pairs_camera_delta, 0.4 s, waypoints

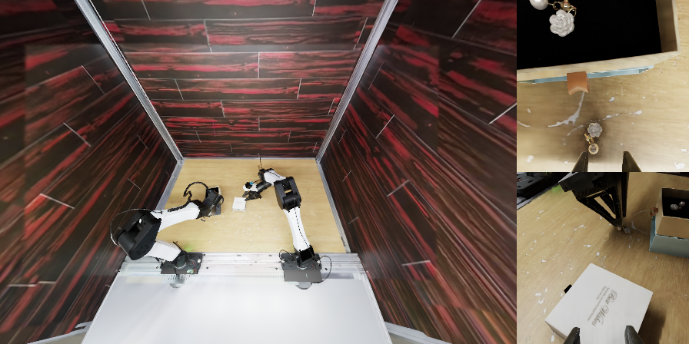R -82 162 922, -83 56 6, -43 -70 57, 33. L -274 232 911, -8 21 97, 100 -4 9, 25. Camera 893, -1 -63 -78

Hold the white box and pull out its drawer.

R: grip=-1 | L: position x=+65 y=-18 z=-43 rotation rx=-3.3 ry=+4.3 rz=+1.1 grip=+1
